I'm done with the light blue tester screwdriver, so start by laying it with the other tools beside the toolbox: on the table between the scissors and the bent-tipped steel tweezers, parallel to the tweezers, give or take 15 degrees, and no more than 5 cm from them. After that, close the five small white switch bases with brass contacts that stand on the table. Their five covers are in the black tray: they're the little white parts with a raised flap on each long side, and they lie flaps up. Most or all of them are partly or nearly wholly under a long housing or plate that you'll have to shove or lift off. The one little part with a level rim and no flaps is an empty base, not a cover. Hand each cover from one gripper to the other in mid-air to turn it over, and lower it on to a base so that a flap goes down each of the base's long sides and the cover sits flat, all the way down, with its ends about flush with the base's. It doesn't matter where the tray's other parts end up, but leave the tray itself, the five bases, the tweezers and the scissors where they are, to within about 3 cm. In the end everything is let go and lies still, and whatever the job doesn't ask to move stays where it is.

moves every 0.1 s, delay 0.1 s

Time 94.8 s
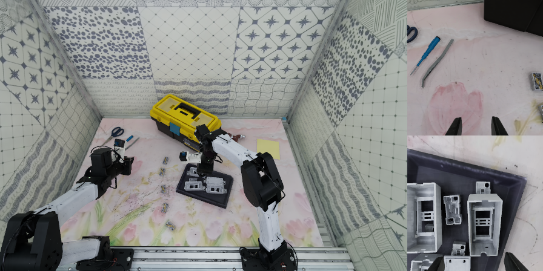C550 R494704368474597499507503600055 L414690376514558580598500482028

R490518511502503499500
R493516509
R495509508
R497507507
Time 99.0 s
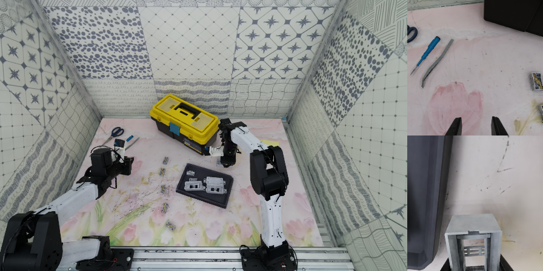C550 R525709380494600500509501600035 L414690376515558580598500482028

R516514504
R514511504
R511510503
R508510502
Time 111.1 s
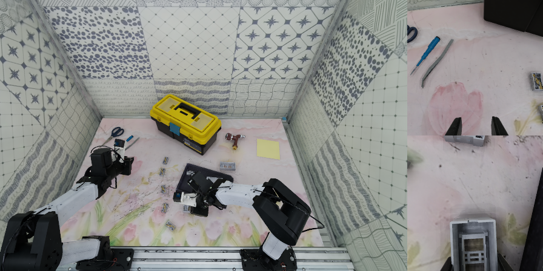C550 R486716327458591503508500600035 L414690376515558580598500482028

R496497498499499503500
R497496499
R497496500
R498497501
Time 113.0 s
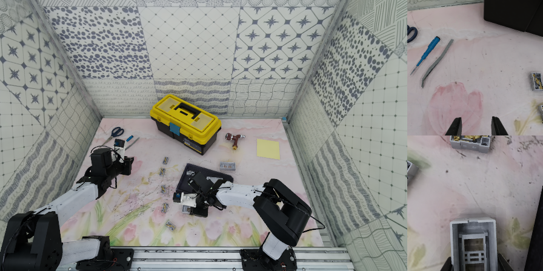C550 R485716327455590502507502600038 L414690376515558580598500482028

R500500501500500500513
hold
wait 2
R507481505500501498500
R513462510500502497500
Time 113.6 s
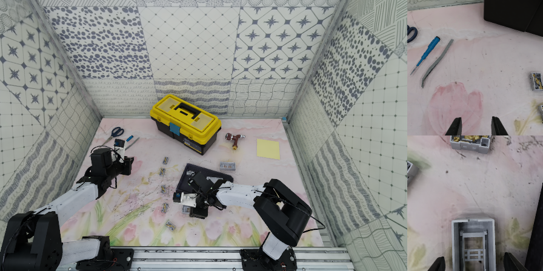C550 R485715326456590502507502600054 L414690376515558580598500482028

R523459518500502495500
R532468524500503493500
R542487521498502489500
R534500508496500489500
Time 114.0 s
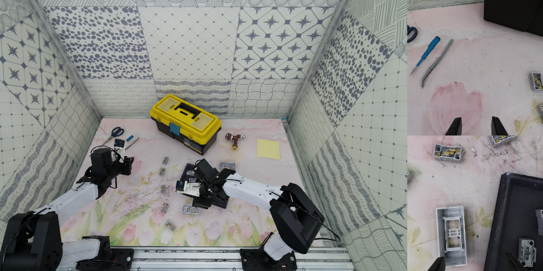C550 R490703334456590506512499599054 L414690376515558580598500482028

R533498509497499490500
R533493515498500491500
R535490521499501491500
R529492518499501492500
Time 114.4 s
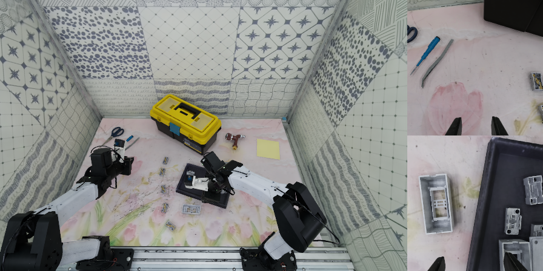C550 R500701338463593504515501599054 L414690376515558580598500482028

R525495512498499492500
R523499508497499492500
R523500508497499492500
R521502508497500492500
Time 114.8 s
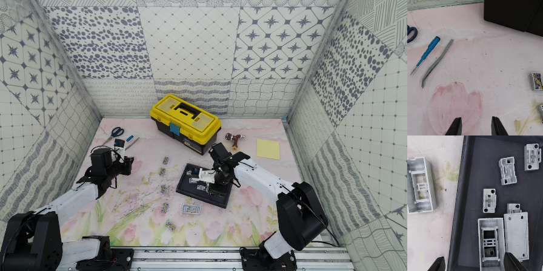C550 R508697344468594506517500599054 L414690376515558580598500482028

R518503506497499493500
R515503505497499494500
R513503504498499494500
R512503504498500494500
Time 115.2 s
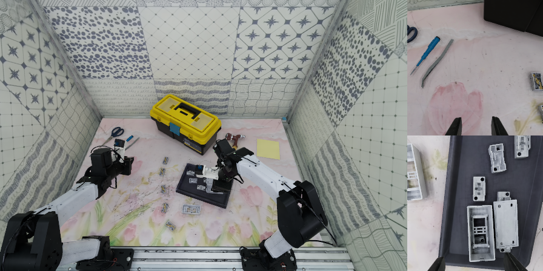C550 R511696346470595506517500599054 L414690376515558580598500482028

R512504504498500495500
R513503506497500495500
R511504504497500495500
R507504502497500496500
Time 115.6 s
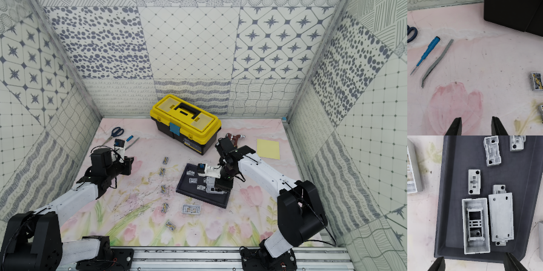C550 R514695348472596506518499598054 L414690376515558580598500482028

R505506499498499496500
R505506499498499497500
R505506500498499497500
R505506499498500497500
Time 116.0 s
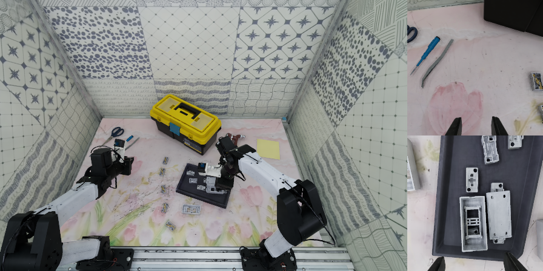C550 R514695348473596506517499598054 L414690376515558580598500482028

R504505499498500497500
R503503500
R502501500
hold
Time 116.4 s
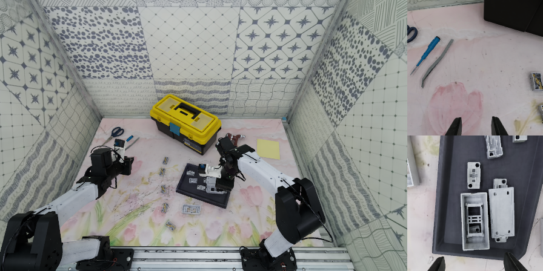C550 R515697347475597504517501599054 L414690376515558580598500482028

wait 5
R493512503
R487521505
R484528505499501500500
R485525504
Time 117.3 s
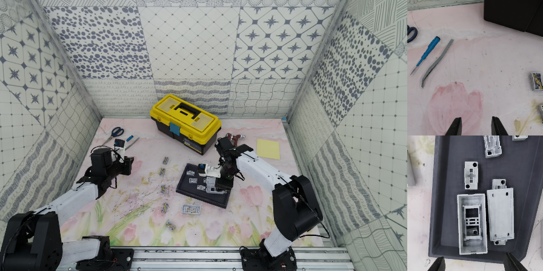C550 R514699349476597503517501598054 L414690376515558580598500482028

R489523500
R493521497
R496521496
R496519495
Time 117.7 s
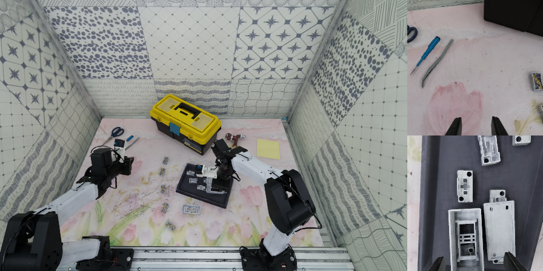C550 R512705351475597503518501598054 L414690376515558580598500482028

R497517495
R497516494
R498514493
R499515492
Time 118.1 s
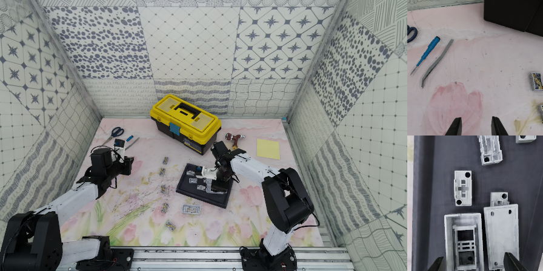C550 R511708351475597504518501598054 L414690376515558580598500482028

R499516491
R499515491
R499512492
R498509493
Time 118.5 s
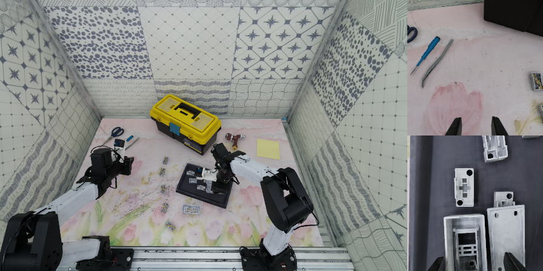C550 R511710351475597504518501598054 L414690376515558580598500482028

R499508493
R499508492
R499508492
R499507493
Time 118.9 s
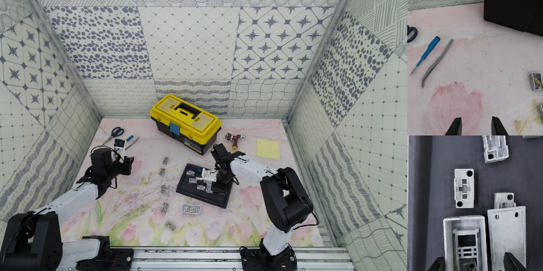C550 R511711350475597504518501598054 L414690376515558580598500482028

R499504496
R500502499
hold
hold
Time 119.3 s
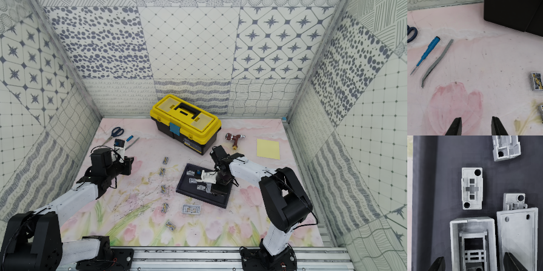C550 R511712349475597503518501598054 L414690376515558580598500482028

hold
hold
R501500499500500500475
R501500499500500500475
R500500500500500500486
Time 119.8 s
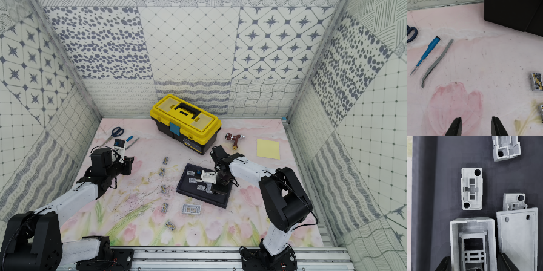C550 R511712349476597503518502598039 L414690376515558580598500482028

R500500500500500500494
R500500500500500501494
R500500500500500500494
R500486490500500502504
R500472480500500504500
R500472466501500508500
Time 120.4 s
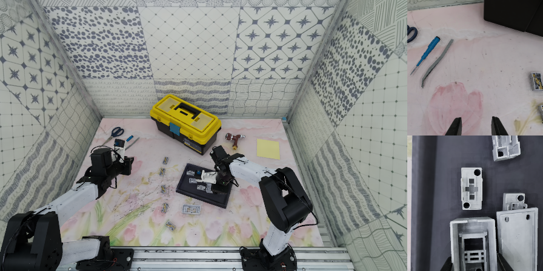C550 R511712348476597503519501598035 L414690376515558580598500482028

R497477458502500511500
R496487457501500511500
R493494459501500512500
R491494464502501513500
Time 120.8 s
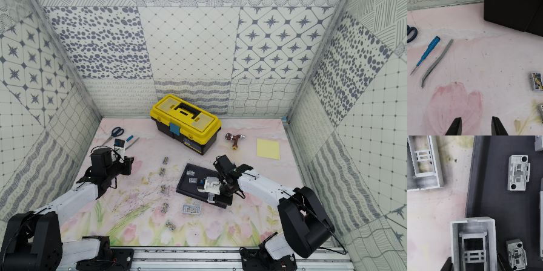C550 R513708334471596504518502598035 L414690376515558580598500482028

R490493466503501514500
R489491481503501512500
R488497489502501510500
R489504494502501509500
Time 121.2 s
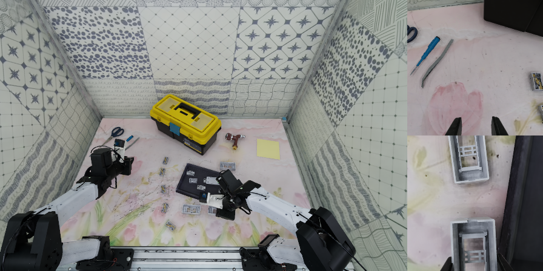C550 R512709323463593505518501598035 L414690376515558580598500482028

R490508492501501508500
R490505494502500508500
R488499499503500509500
R487496501504500509500
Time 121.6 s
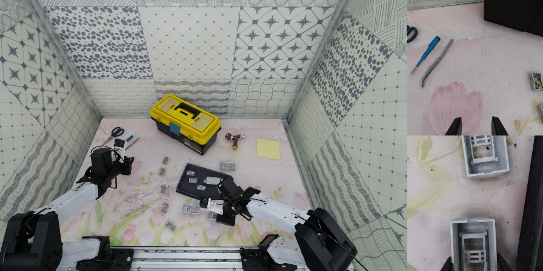C550 R513715319462592504519503598035 L414690376515558580598500482028

R488496502503500508500
R489497503503499507500
R490499504502499506500
R491501503502499505500
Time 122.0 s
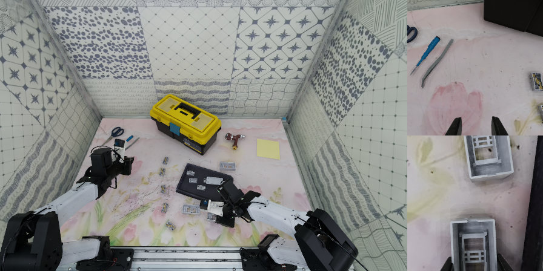C550 R512716318460591506519502598035 L414690376515558580598500482028

R491500502501499505500
R491500503501499504500
R491499503501499504500
R491499503501499504500
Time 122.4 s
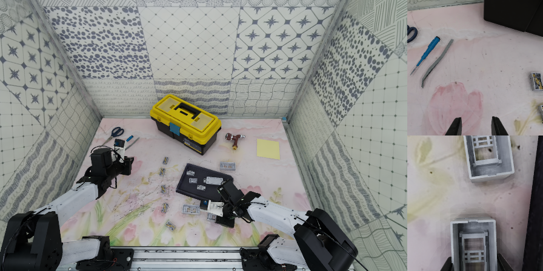C550 R512716318460591506519502598035 L414690376515558580598500482028

R491498503501499505500
R491498503501499505500
R491498503501499505500
R491498503501499505500
R491498503502499505500
R491498503502499505500
R491498503501499504500
R491498503501499504500
R491498503501499505500
R491498503501499505500
R491498503501499504520
R491498503501499505520
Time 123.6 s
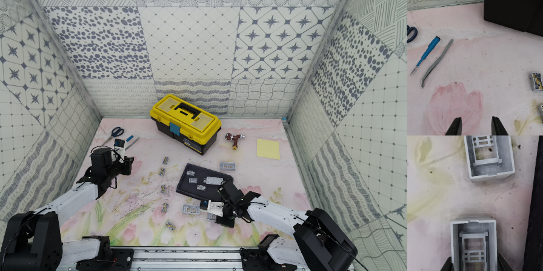C550 R512717318459591506519502598038 L414690376515558580598500482028

R492497503501499504513
R494496501501499504500
R496496501
R498497500
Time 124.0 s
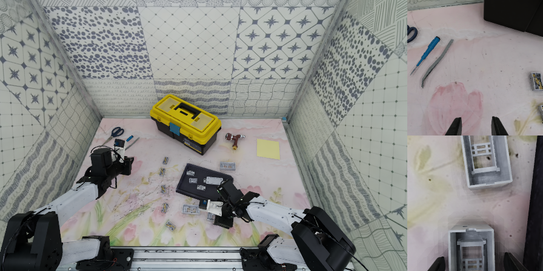C550 R510717319456590507518501598054 L414690376515558580598500482028

R500480505500500500500
R501463511500499498500
R500459526501498496500
R501466537501497495500
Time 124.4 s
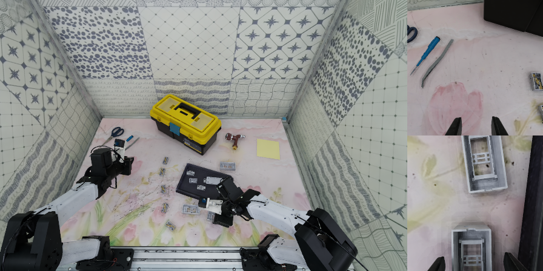C550 R509711321456589507518501598054 L414690376515558580598500482028

R508484533498496492500
R511494530496495490500
R510492532497494490500
R507489534498494491500
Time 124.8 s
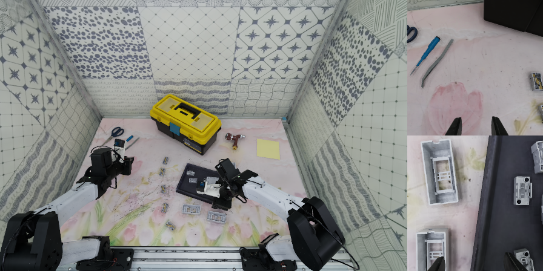C550 R509704334460592506516501599054 L414690376515558580598500482028

R507488537499494491500
R510490535499494491500
R512492532499494490500
R513496521499496491500
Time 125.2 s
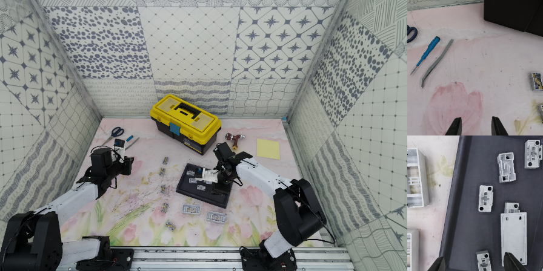C550 R508700349464593504511500599054 L414690376515558580598500482028

R512497516498496491500
R512498514498497492500
R512497518498498492500
R512497516499498493500
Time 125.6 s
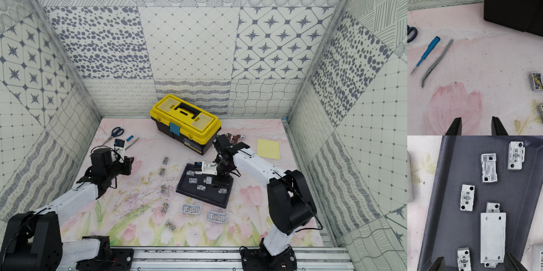C550 R509698354468595502508500600054 L414690376515558580598500482028

R512498513499498493500
R511498510499498493500
R511499510499499493500
R511499510499499494500
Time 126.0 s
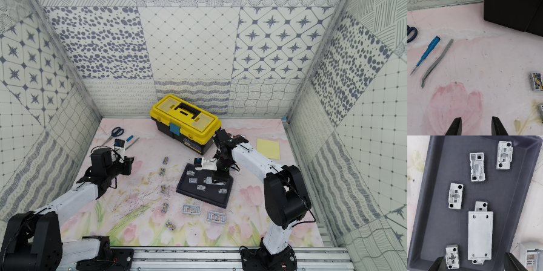C550 R509697358470595502506500600054 L414690376515558580598500482028

R511499510499500494500
R511499509499500494500
R511500506499500495500
R511501503499500495500
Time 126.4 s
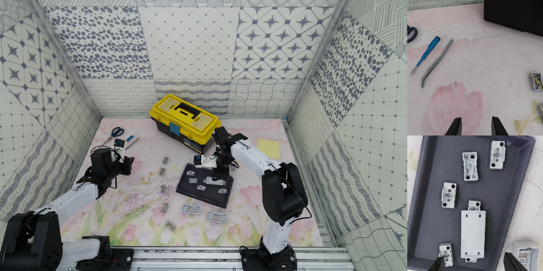C550 R509697360471596502505500600054 L414690376515558580598500482028

R511501502498500495500
R510501502499500495500
R510501503499500496500
R508501502499500496500
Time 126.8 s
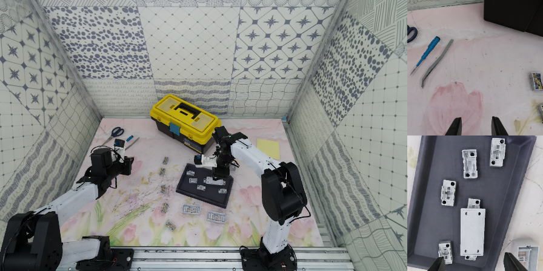C550 R511697360473596501505501600054 L414690376515558580598500482028

R506501501
R502500500
hold
hold
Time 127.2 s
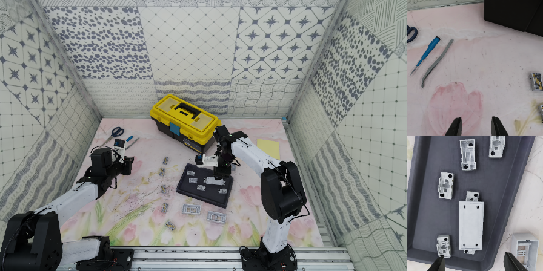C550 R512697360475597500505501600054 L414690376515558580598500482028

hold
hold
R494514501501503501500
R490526501501505501500
R488535500500507501500
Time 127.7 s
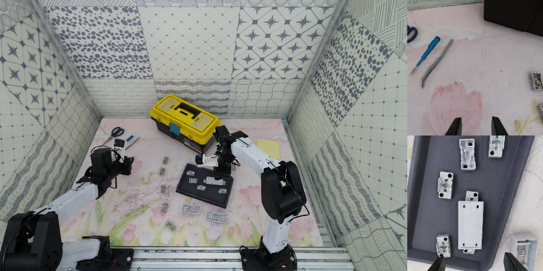C550 R512699361475597502507500600054 L414690376515558580598500482028

R490531499499506501500
R491526499501505501500
R492520500502504502500
R494520499501503501500
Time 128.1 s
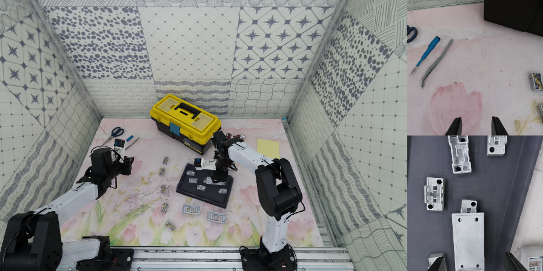C550 R511707361475597501511501599054 L414690376515558580598500482028

R494519498
R495516498
R496514496
R497513494
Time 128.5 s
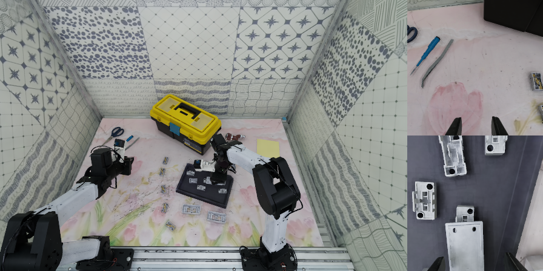C550 R510711362475597503513501599054 L414690376515558580598500482028

R498513493
R499514492
R499514493
R499513493
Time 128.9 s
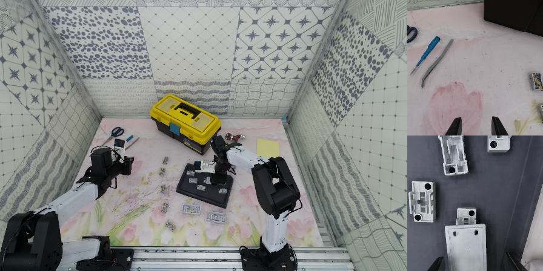C550 R510713361475597503513501599054 L414690376515558580598500482028

R498511494
R498508495
R498507494
R498507494
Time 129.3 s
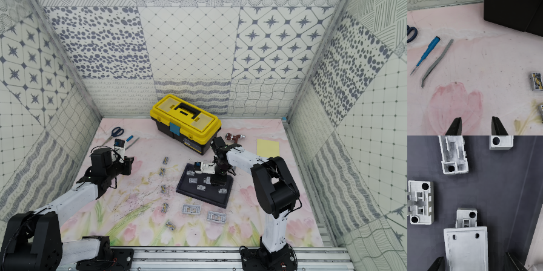C550 R510714361475597503513500599054 L414690376515558580598500482028

R498507493
R499505494
R499503497
hold
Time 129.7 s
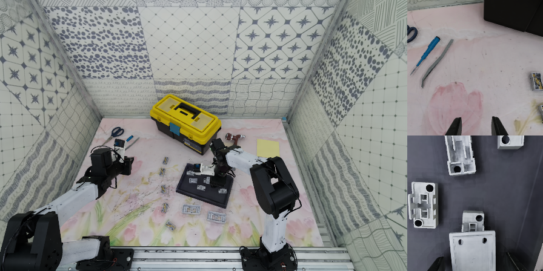C550 R509716359475597502513501599054 L414690376515558580598500482028

hold
hold
hold
hold
R500500499500500500474
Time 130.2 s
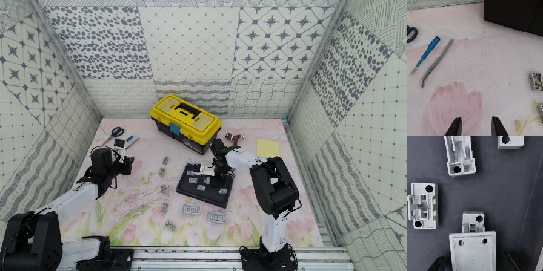C550 R509716360475597502513501599054 L414690376515558580598500482028

R500500500500500500474
R500500500500500500487
R501500500500500500495
R501500500500500500495
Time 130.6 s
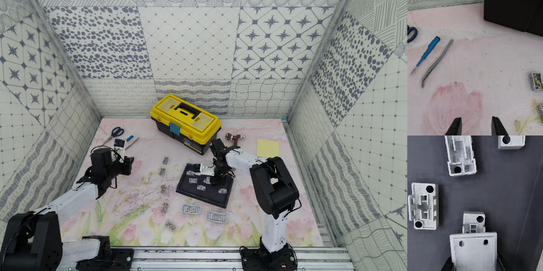C550 R509716359475597502513501599034 L414690376515558580598500482028

R501500500500500500495
R514487496500500498505
R527475491500500495500
R539475487500500493500
R547477486500500492500
R551485485500499492500
R537492488499498493500
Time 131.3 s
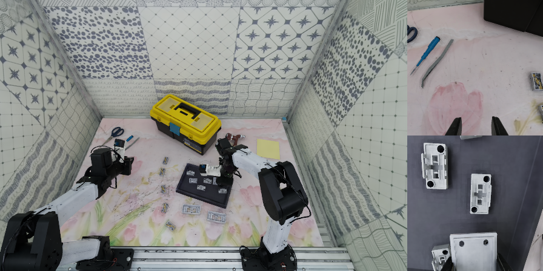C550 R519711356480598502515501599034 L414690376515558580598500482028

R536494487500498493500
R537492488501497493500
R543492486501498493500
R535490491501498494500
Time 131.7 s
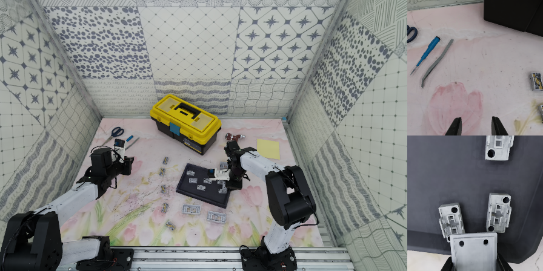C550 R530712351488599499514503599034 L414690376515558580598500482028

R528498493501498495500
R522505493501497496500
R521509493501498496500
R519506498502499497500
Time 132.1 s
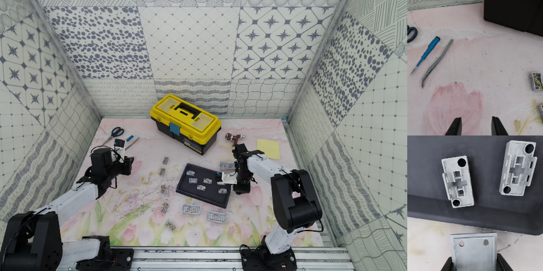C550 R539715346494600496514505599034 L414690376515558580598500482028

R515502502504499498500
R512500503504499499500
R509501503503498499500
R506501504503499500500
